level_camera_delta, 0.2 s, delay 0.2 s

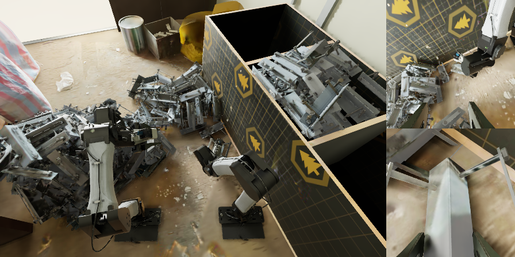R 131 951 464, 28 69 67, 92 0 -39, 56. L -125 625 380, 86 41 32, 13 42 -90, 47. Camera 964, 1 83 56, 100 -1 0

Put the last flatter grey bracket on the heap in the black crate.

R500461496496499500459 L500500500500500500499
